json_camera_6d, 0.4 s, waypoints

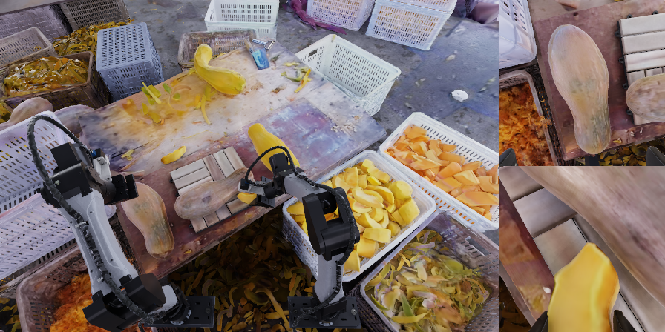R 12 121 972, -63 37 68, 4 -86 50, 45. L -367 80 724, -12 18 98, 94 -29 17, 93. Camera 927, -3 -56 -83
{"right": {"position": [0.012, 0.121, 0.972], "rotation": [-0.771, -0.350, -0.531, 0.044, -0.862, 0.504], "gripper": 0.045}, "left": {"position": [-0.367, 0.080, 0.724], "rotation": [-0.318, -0.938, 0.136, 0.941, -0.295, 0.166], "gripper": 0.093}}

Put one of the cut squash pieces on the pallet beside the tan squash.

{"right": {"position": [-0.010, 0.127, 0.988], "rotation": [-0.721, -0.322, -0.613, -0.033, -0.868, 0.495], "gripper": 0.040}, "left": {"position": [-0.366, 0.080, 0.723], "rotation": [-0.311, -0.941, 0.137, 0.943, -0.288, 0.165], "gripper": 0.093}}
